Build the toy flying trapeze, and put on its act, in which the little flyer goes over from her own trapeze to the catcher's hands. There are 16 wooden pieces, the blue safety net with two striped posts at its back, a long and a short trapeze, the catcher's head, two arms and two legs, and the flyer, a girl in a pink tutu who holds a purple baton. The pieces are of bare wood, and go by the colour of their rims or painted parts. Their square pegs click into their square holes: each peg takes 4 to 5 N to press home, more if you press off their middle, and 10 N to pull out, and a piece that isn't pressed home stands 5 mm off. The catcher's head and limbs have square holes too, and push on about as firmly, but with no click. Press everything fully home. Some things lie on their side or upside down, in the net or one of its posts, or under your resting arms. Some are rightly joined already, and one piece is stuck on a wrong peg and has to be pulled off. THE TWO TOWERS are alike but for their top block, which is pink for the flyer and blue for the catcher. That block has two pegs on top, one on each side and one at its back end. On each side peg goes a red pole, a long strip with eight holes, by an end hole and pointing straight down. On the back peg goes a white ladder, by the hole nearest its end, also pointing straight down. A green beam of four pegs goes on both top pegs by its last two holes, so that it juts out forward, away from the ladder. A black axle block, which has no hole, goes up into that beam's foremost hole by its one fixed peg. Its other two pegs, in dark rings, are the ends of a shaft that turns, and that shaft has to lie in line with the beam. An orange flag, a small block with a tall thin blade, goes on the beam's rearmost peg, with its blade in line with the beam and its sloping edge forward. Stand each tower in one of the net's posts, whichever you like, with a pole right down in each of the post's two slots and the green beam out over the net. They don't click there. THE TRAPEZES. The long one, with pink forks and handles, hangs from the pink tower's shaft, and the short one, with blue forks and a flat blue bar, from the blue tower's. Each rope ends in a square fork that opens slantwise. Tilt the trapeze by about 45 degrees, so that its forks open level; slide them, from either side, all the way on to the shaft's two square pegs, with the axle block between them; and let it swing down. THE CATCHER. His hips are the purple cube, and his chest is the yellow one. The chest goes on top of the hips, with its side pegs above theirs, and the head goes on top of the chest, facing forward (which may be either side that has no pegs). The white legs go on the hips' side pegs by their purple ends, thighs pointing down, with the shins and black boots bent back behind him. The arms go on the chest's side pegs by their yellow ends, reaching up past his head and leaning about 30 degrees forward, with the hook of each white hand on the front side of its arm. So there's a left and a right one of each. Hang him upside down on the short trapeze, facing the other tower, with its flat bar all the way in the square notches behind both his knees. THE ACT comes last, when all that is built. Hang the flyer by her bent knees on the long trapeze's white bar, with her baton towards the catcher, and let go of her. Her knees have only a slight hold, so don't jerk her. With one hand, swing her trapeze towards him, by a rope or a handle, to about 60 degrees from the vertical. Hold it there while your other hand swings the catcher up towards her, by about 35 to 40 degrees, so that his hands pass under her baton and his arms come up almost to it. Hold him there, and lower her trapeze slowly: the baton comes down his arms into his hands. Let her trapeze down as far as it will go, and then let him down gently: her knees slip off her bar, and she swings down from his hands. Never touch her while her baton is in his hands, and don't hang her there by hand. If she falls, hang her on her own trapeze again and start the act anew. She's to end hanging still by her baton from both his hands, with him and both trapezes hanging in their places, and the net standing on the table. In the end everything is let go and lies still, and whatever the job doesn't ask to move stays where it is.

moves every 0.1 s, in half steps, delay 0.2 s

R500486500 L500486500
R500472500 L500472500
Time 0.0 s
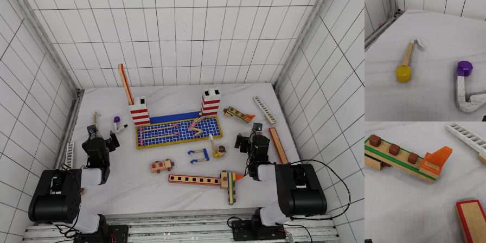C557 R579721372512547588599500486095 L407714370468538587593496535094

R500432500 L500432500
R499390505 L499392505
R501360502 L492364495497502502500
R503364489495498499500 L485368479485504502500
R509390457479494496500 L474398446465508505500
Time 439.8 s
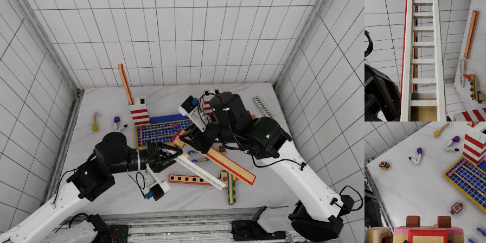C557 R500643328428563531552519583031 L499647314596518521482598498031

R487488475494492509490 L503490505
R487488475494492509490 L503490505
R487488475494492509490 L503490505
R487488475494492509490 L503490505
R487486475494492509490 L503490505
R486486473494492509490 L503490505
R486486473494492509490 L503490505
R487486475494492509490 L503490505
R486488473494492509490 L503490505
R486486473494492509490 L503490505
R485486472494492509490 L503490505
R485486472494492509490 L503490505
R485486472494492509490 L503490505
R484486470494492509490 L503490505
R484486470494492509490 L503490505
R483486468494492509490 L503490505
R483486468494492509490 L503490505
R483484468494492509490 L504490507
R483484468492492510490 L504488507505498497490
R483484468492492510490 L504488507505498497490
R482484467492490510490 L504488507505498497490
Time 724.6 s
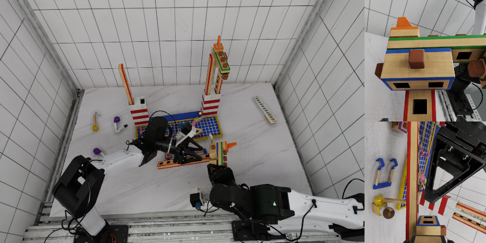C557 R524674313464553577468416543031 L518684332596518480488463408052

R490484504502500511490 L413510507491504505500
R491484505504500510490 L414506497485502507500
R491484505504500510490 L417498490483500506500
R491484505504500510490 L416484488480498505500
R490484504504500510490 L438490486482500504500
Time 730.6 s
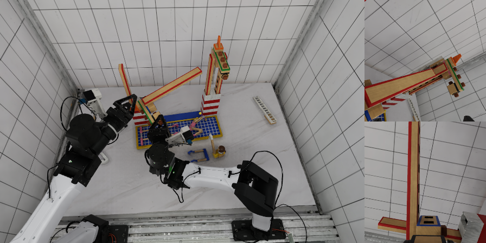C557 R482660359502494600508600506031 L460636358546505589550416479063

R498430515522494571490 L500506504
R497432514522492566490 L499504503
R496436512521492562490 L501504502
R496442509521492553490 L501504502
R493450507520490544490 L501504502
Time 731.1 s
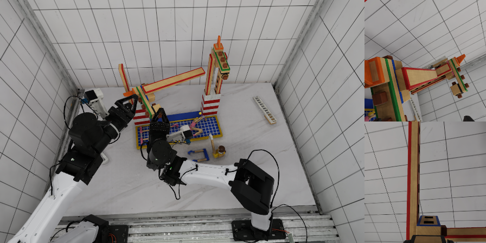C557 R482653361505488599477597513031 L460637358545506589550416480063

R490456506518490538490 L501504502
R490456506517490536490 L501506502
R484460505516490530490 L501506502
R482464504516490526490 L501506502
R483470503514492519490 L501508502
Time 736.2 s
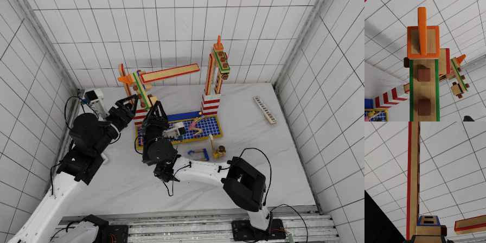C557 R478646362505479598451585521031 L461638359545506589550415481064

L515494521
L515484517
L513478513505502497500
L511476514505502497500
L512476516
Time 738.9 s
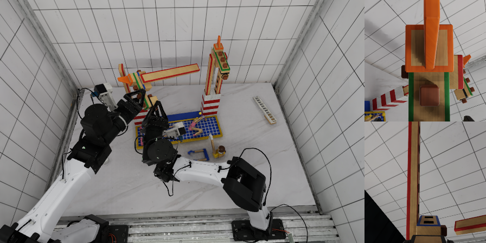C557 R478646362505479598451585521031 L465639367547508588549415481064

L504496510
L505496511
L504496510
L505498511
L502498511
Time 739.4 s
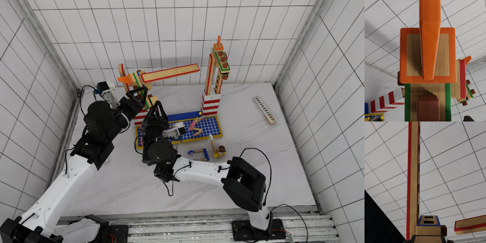C557 R478646362505479598451585521031 L467639369547507588549415481064

L501496509
L499498505
L499498503
L498498501
hold
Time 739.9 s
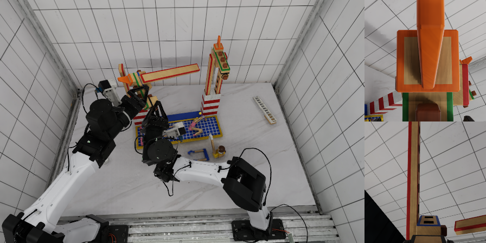C557 R478646362505479598451585521031 L467639370547507588549415481064

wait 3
L498498501500500500460
L498498501500500500460
L498500501500500500460
L498502501498500501469
L498502501498500501470
L498502501498500501470
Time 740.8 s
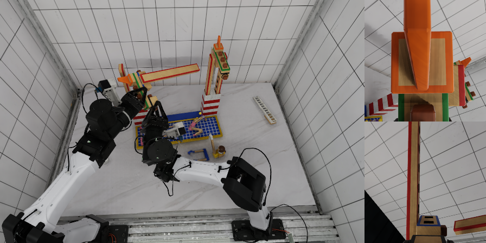C557 R478646362504479598452585521031 L467639370547507588549415480031

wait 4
R500500500500500500524
R499502498500500500524
R499502498500500500521
R500506500 L500490500
R500508500 L499484498507500496490
R500508500 L499484498505500497490
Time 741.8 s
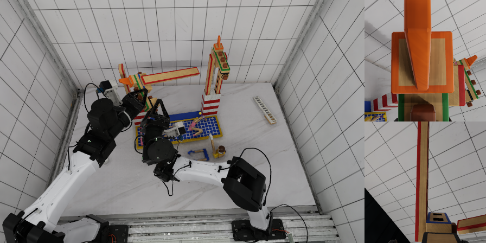C557 R478645362505478597450584521053 L468641370547510588550415483031

R498512485 L499484498505500497490
R498514471 L499484498506500499490
R499522444 L499484498506500499490
R498532419496502493500 L499488498506500499490
R500536411495502491500 L499486498506500499490
R515536432490510476500 L499486498506500499490
R531536455486516462500 L499486498506500499490
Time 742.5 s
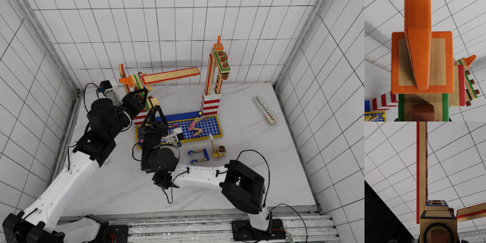C557 R476647350501477597449584521053 L468641370547510587549415483031

R548534482485522448500 L499486498506500499490
R559526497483522442500 L499486498506500499490
R565514510485522441500 L500486496508498502490
R568512519487522440500 L500486493511498507490
R566520532486522436500 L502494487515496521490
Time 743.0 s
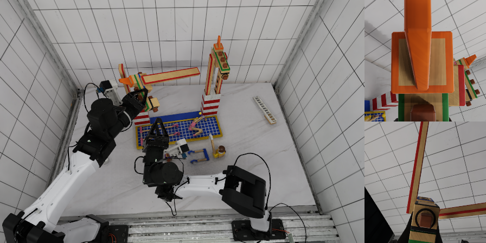C557 R481651347504481598471594520053 L468641370547510587549415483031

R564530536484522432500 L501500483520494532490
R557530536485520429500 L505508478524494544490
R556528534485516429500 L503518477526494550490
R554528535485512429500 L500524481527492552490
R552528536485510429500 L501524486528492553490
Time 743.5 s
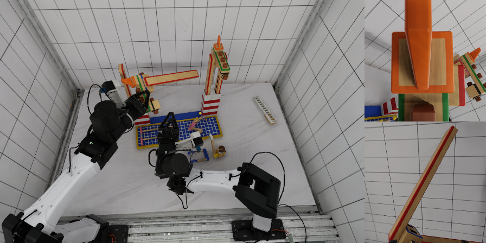C557 R493653354511484598504599516053 L470642368545511589564427477031

R550530535483508431500 L503522486529494555490
R547534535483508431500 L503516486531494554490
R548540532481506430500 L503514486531494554490
R548544532481504430500 L505514485532494553490
R549546531479504431500 L506514487532494553490
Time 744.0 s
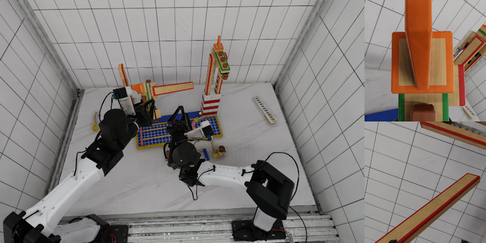C557 R504657364512487598542590507053 L473650366540514591586459469031

R549548531478502434500 L504514488532494553490
R550552528475500433500 L505512490531494551490
R552554527474500434500 L505514490531494551490
R552558524472498435500 L508516490530496552490
R551562523473498437500 L511522491528496553490
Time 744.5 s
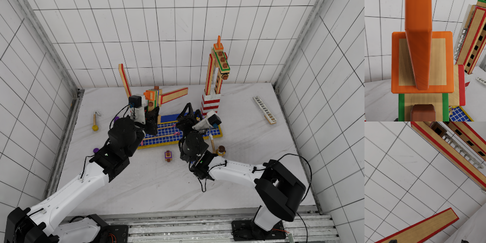C557 R514663372510494599571570498053 L476655363536512593593493465031

R554568519469496437500 L512524493528494553490
R554572516469494437500 L513530494526494554490
R558572514466494441500 L515534493526494554490
R558574511466492441500 L513532494526494554490
R560578506464490445500 L514530492526492554490
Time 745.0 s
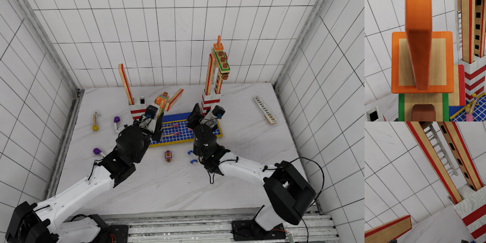C557 R523672377507505600589545491053 L480659361533510594590526465031

R562582502462488446500 L514526492528492553490
R563584496460488447500 L513526490528492553490
R564584494460486450500 L511528491526492554490
R564586486458484451500 L510528489525492553490
R567588483455484453500 L512526488525490553490
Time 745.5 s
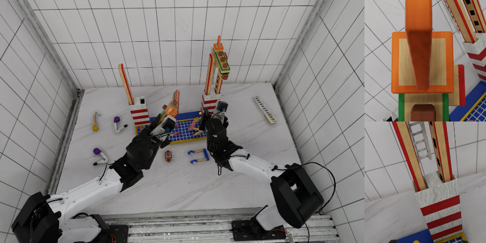C557 R534684381504524597598516491053 L484665359530507595576559472031

R567588475454482455500 L512528485525490553490
R568588470453480458500 L511528484525490553490
R549566470465484470500 L503520489518492538490
R549566465464482472500 L501520490519490535490
R554568462461480475500 L503520489520490537490
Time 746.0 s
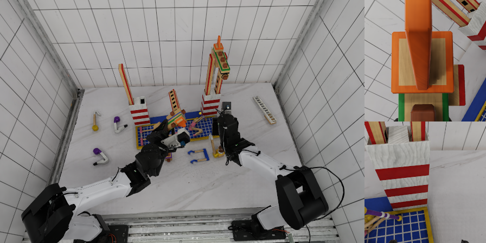C557 R547698381503548588600492501053 L489671357526503597551584483031

R545558463468484478500 L503520489516492530490
R555558459464484480500 L505526485515492536490
R556558454461480482500 L504524484517490539490
R545548458467484485500 L503522486514490531490
R556544457464484487500 L505530485514490534490
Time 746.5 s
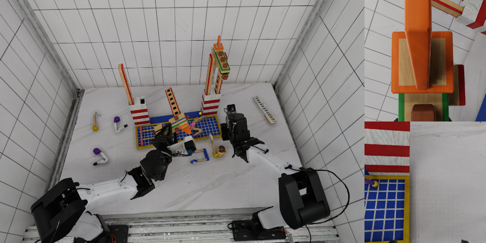C557 R557708377500566575598484513053 L491674355522499597532594494031

R555540455463478490500 L502530485514488538490
R547530462467480492500 L501524486513490532490
R559528462466482495500 L501524486511490529490
R561528458462478500500 L498522489511490526490
R558530457462478502500 L498522489509492523490
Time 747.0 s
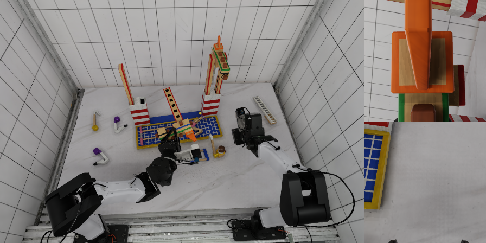C557 R569712372497578562596485524053 L494678353518495598513599502031

R568526466464482503500 L499522491506494517490
R564522470466482506500 L498518492504496514490
R569516479469484507500 L499516494502496511490
R550514479474488507500 L499518494501498509490
R544512485477490505500 L499518494500498507490
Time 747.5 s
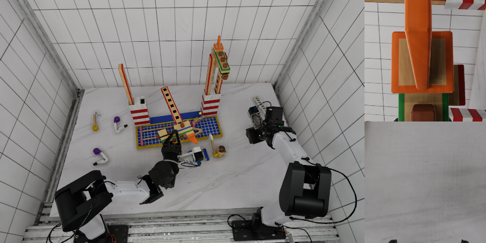C557 R584713372491586551595492530053 L494680352515493599504600506031

R544512495479490504500 L499514494
R558508507480494505500 L497514495
R549510500483496503500 L497514495
R544514503483498503500 L500514496
R541518510482498502500 L500514496
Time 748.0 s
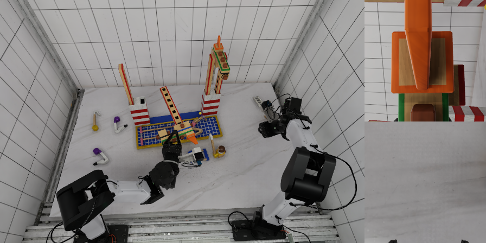C557 R598711377488588546595496531053 L494680352515493599502600507031

R551518530485498502500 L500514496
R542520514485500502500 L500516496
R537526515485500502500 L500514496
R531530523485500502500 L500514496
R532532537487500501500 L498514497
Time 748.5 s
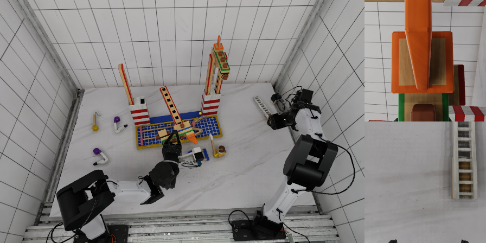C557 R609711387489589543595497531053 L494680352514493599502600507031

R527534526487500501500 L500514496
R517536513485500502500 L500514496
R511534507485500502500 L500514496
R510532508487500501500 L498514497
R505534504487500501500 L498514497
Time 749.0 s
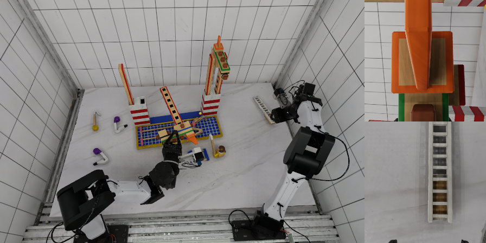C557 R614714397489590543595497531053 L494680352514493599502600507031

R503534498487500501500 L498512497
R502532496487500501500 L498510497
R499528491487500501500 L498510497
R498528489487500501500 L498510497
R496528490487500501500 L498510497
